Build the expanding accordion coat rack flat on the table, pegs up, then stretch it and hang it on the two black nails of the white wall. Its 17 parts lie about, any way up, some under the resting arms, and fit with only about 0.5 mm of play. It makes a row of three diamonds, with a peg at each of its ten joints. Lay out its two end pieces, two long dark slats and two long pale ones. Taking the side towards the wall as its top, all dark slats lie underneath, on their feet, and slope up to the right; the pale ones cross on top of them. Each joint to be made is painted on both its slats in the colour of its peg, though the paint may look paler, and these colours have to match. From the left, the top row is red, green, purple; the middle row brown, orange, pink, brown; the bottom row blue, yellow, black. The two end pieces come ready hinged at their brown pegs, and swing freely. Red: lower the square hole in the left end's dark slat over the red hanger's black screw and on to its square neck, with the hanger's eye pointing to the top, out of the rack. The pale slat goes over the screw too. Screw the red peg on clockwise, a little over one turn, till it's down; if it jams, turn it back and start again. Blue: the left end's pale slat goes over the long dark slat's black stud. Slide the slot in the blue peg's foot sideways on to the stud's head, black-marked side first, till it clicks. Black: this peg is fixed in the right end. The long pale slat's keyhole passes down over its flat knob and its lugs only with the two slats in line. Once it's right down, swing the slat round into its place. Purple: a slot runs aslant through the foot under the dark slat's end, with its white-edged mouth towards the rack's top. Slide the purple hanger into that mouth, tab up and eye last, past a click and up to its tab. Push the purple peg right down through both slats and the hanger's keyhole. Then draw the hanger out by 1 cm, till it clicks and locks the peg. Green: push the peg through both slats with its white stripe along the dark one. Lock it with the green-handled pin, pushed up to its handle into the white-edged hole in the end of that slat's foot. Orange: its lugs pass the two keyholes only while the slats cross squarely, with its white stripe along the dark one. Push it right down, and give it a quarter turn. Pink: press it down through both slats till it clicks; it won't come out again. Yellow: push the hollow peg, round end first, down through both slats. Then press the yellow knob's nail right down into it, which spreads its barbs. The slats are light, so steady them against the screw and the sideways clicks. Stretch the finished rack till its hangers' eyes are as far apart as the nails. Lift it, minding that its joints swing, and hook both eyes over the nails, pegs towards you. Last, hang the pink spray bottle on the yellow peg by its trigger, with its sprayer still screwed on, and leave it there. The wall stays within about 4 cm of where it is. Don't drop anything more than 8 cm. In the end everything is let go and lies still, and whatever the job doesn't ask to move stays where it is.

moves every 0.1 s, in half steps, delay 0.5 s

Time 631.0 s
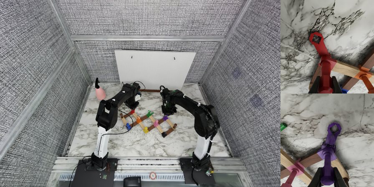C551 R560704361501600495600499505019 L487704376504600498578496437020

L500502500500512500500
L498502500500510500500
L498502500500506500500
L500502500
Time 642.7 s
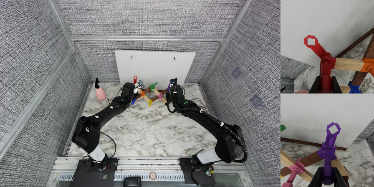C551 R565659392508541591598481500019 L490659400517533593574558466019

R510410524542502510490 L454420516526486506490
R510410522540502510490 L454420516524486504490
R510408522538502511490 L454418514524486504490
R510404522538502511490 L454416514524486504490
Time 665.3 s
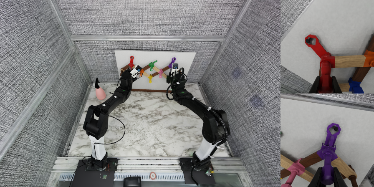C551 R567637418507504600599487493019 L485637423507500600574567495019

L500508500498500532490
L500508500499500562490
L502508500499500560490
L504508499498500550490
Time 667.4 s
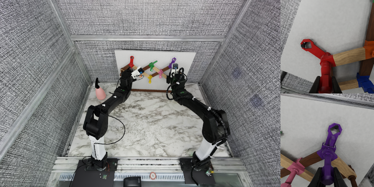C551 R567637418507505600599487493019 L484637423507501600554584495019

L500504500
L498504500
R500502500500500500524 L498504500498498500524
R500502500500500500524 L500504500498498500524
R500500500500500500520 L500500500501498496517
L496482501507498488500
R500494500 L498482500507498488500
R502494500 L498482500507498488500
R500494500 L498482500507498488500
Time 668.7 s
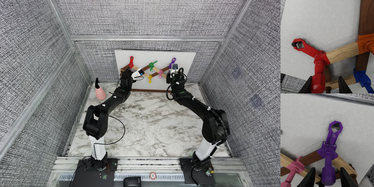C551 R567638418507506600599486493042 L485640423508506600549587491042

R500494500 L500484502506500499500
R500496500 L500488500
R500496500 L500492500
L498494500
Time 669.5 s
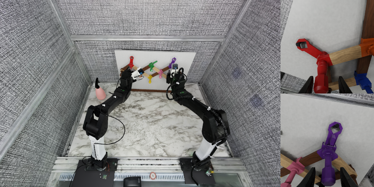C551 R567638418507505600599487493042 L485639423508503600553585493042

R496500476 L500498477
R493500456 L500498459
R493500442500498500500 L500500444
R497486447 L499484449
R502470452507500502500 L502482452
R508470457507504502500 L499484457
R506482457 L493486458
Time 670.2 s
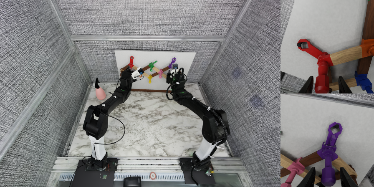C551 R567639418507506600599486494042 L485639422508503600553585493042

R504484460 L492480461
R505486464 L493474463
R508484467 L495476464
R508486467 L493476465
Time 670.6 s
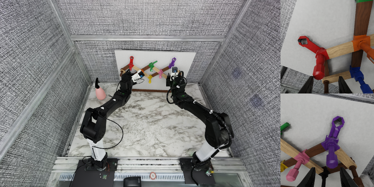C551 R565639412505506600599486496042 L485641416508505600552585492042

R508484465 L493478465
R507486471 L493478471
R507484478 L494478477
R508486482 L495478481
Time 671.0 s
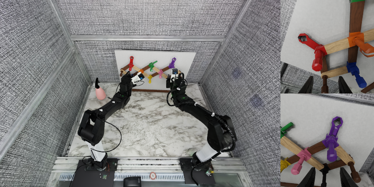C551 R565639408505506600599486495042 L485641412508505600552585491042

R508488483 L496482483
R508488483 L497482486
R506488484 L498488492
R505488486 L499496496
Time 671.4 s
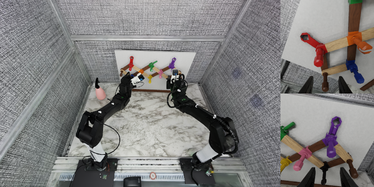C551 R565639406506506600599486495042 L485641410508505600552585492042

R504492491 L500504500
R501500496 L500506500
R502506500
R500506502
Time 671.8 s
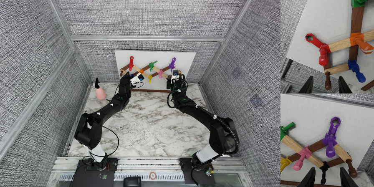C551 R565638405506505600599486494042 L484638408508502600553585494042

R498504500
hold
hold
R516520481488500493500 L480520503499490490540
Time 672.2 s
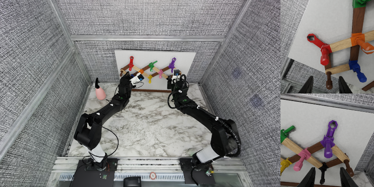C551 R566637403507504600599487494042 L484638408508503600553585494042

R532536463478500487500 L460538504499480482540
R537540458476500486500 L454542506500478477531
R539542451471498485500 L449544509501474473512
R543554450465498484500 L443546512505470470506
R538562455465498484500 L446548514503472472500
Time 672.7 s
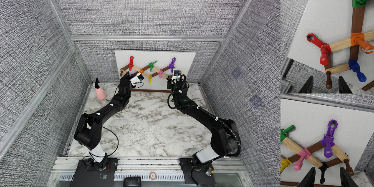C551 R566638403507505600599486494042 L484639408507503600553585494061

R537568449461496485500 L440564517503470470500
R538572447459496486500 L439570518503468470500
R537570449460496488500 L444566516503470472500
R538568445460496490500 L442568515505470472500
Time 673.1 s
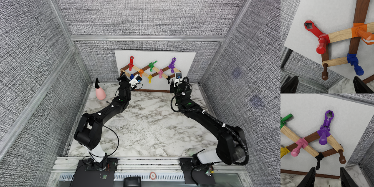C551 R571641395508516598598480495042 L479644407497502600561579500092

R538572441456496491500 L439566513507468469500
R537572443459496492500 L443562512508470473500
R538572441457496494500 L441566511508468473500
R539576436456494497500 L438568510510468473500
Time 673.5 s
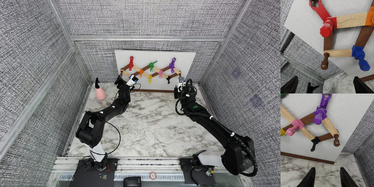C551 R577648387509530595597474499042 L472652407484502599570571510092

R536572439458494498500 L440566509508470473500
R535572435457494503500 L438570508510470473500
R532572432456494505500 L438570508511468472500
R531568434458494507500 L442568507511470477500
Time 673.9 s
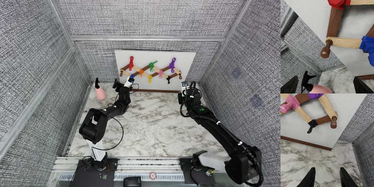C551 R583654380510543590596471503042 L466658408472502596575563520092

R530570430459494508500 L440572507511470477500
R531572428457494511500 L437570506514468476500
R526566433460494512500 L441564505515470478500
R525566430460494514500 L442566507517470477500
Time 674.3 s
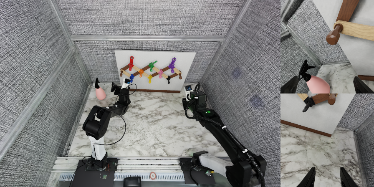C551 R590662370509559580596473509042 L458666409458501591578551536092

R522566426459494519500 L440562507519470477500
R521562429463494518500 L444554508519472479500
R518562427464494522500 L442556507519470479500
R518562425463492524500 L442558507521468478500
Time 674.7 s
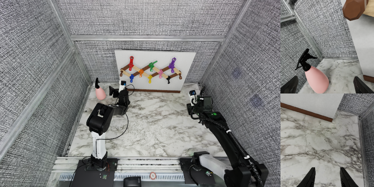C551 R598670361508572569597478512042 L450675409446501584577541549092

R515556430467492525500 L446556508520470480500
R500538451476490519500 L444564506520470480500
R482526470483488515500 L443564502518470483500
R479518481488490511500 L445562504518472483500
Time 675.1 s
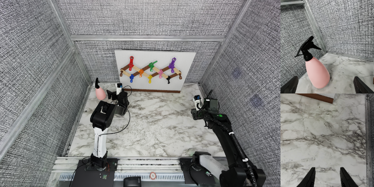C551 R604678352504582557598487512042 L443683409435501576573530562092

R482514486490492509500 L459550502512478489500
R486514487490494509500 L465546501510482491500
R486514487492496508500 L469544502510484491500
R489512490491496506500 L468546502508484492500
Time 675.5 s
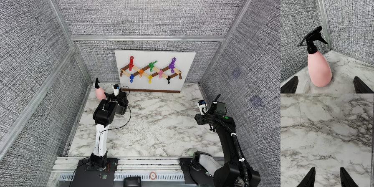C551 R609683345499587549599494513042 L436689410425500566566516574092

R492508494495498505500 L468548502505486495500
R497504497 L470544504503488495500
L474544503503488495500
L476544504503488495500
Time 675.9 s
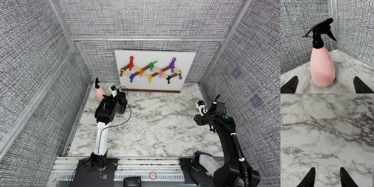C551 R607684345496588547599497515042 L432693410420499559559507580092

L474544503501488498500
L478544502500490498500
L480538501498494499500
L484532502496496499500
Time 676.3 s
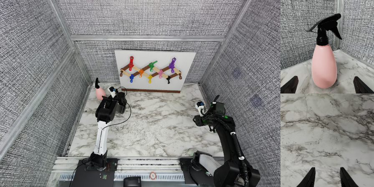C551 R606685344493589545599500517042 L429696410416499555555501584092

L486530503
L488530503494496500500
L488530503494496501500
L488528503492498502500
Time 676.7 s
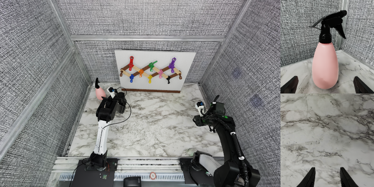C551 R606685344493589544599500517042 L428698410415499552552498585092

L492524500492498502500
L498512500
hold
hold
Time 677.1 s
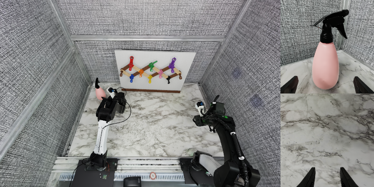C551 R606685344493589544599500517042 L427698410414499551551497586092

hold
hold
L485500512498496500500
L467502525498492500500
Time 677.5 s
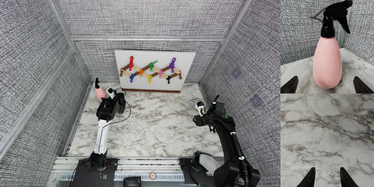C551 R606685344493589544599500517042 L426701410414500550550499586092

L452500531498494500500
L444504525496496501500
L462504514
L473504517
L481502521
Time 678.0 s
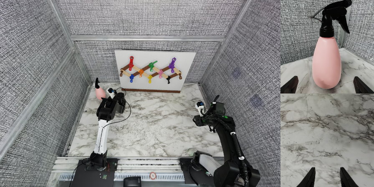C551 R606685344493589544599500517042 L425701412413499549549499587092

L481502521
L482500517
L483500515
L487500514
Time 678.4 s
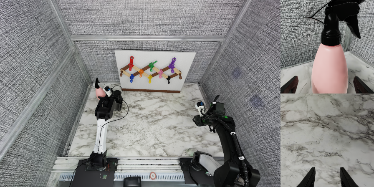C551 R606685344493589544599500517042 L416702414410500545545500590092

L487500516
L483502515
L481502515
L485500514
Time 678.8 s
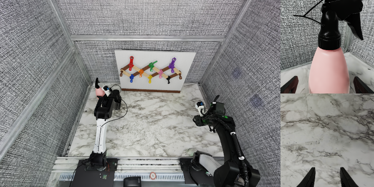C551 R606685344493589545599500517042 L414702416411500545545501589092

L492500510
L498500509
L500500508
L500500508
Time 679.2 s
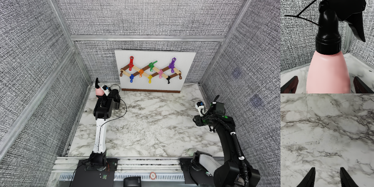C551 R606685344493589545599500517042 L411702417411500545545501589092

L500500508
L500498506
hold
hold
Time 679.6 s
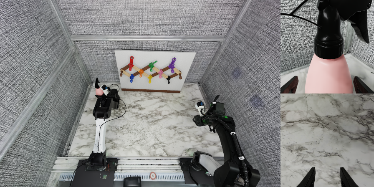C551 R606685344493589545599500517042 L410702418411500545545501589092

hold
hold
L500498498502498500494
L500498498502498500494
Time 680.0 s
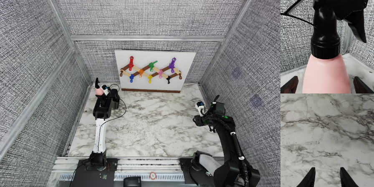C551 R606685344493589545599500517042 L411702419412500547547501588092

L500500498502498500488
L500500498500498500488
L500500498500498500488
L500502498500498500488
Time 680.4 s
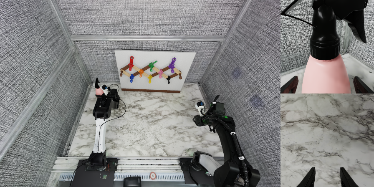C551 R606685344493589545599500517042 L410702419412500547547501588090

L500502498500500500488
L500502498500500500488
L500502498500500500488
L500502498500500500494
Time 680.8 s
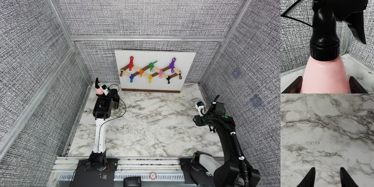C551 R606685344493589545599500517042 L410702419412500547547500588074

L500502498500500500494
L500502500500500500494
L500502500500500500504
L500500500
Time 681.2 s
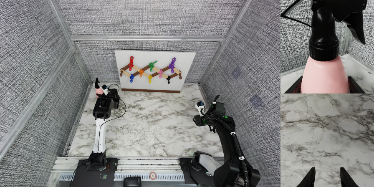C551 R606685344493589545599500517042 L410702419412500547547500588071

hold
L500474498
L500448498
L523434486500512500500
L547418475500524500500
L569418464504534501500
L589422467510542499500
L587436476512540499500
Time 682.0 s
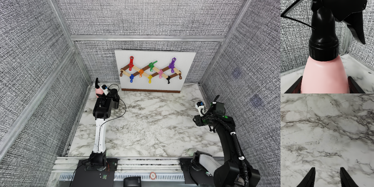C551 R606685344493589545599500517042 L410702419412500547547500588071

L585444476514540498500
L584444472516540498500
L576442472516536498500
L585436476517538496500
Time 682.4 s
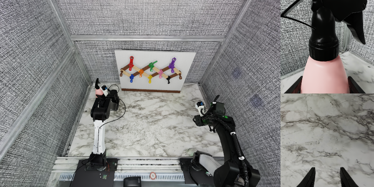C551 R606685344493589545599500517042 L416697412417503556556506583071

L589434477519540495500
L581438479517536496500
L586440482517538496500
L591442483515540496500
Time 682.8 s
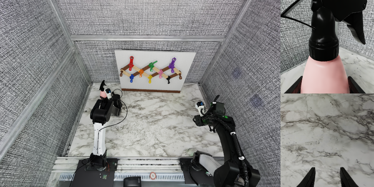C551 R606685344493589545599500517042 L427698406429505570570507571071

L583444485515538496500
L590442487515540496500
L594442488515542496500
L584444489515536496500
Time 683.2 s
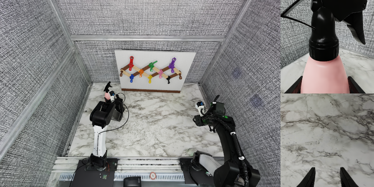C551 R606685344493589545599500517042 L438696402442505581581506558071

L590442489515538494500
L595442490515540494500
L584444491513536495500
L591446491513540495500
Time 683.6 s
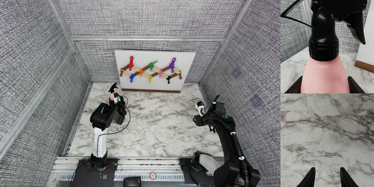C551 R606685344493589545599500517042 L450695399457506590590505542071

L595448490513542495500
L584450489513538495500
L591448491513540495500
L595444492513542495500
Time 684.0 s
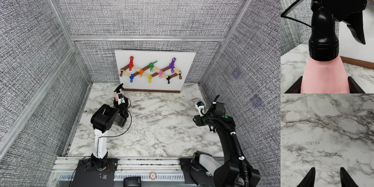C551 R606685344493589545599500517042 L462694398474505596596504526071

L587444494513538495500
L595442500513540495500
L601438507513542495500
L591440510513538495500
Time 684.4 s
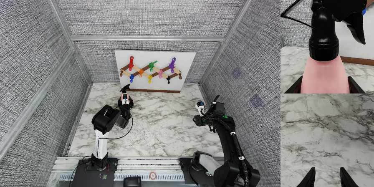C551 R606685344493589545599500517042 L474694398491506599600503509071

L596448513511540495500
L599460516508542498500
L591468516506538499500
L591478518504540501500
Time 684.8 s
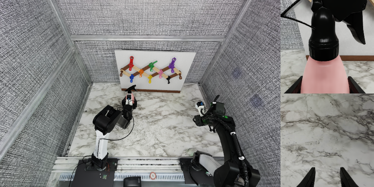C551 R606685344493589545599500517042 L483693398506505600600502494071

L587484517502538501500
L583482518504538501500
L567480510504530501500
L552480509504526501500
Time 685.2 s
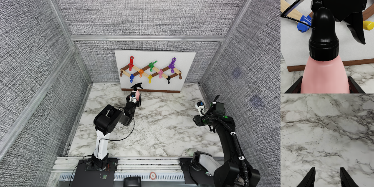C551 R606685344493589545599500517042 L497687402525500597597500475071

L542478512504520499500
L539476515506518499500
L535476514506516499500
L528478511506514499500
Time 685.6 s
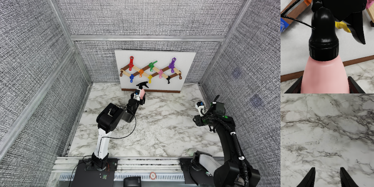C551 R606685344493589545599500517042 L507688406539501592592500461071

L523478511504512499500
L520476513506510499500
L518474514506510499500
L515474511506508499500
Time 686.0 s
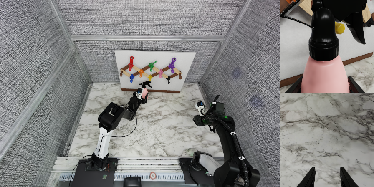C551 R606685344493589545599500517042 L512688409546502589589500454071

L510476506506506499500
L509476502506506499500
L506476500506504499500
L507474502508504498500
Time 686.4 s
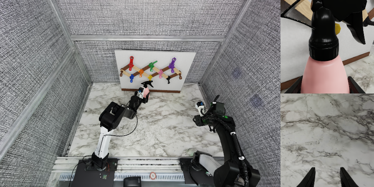C551 R606685344493589545599500517042 L514688410549502587587500451071

L507472502508504498500
L504474501508502498500
L502480500506502499500
L502484500
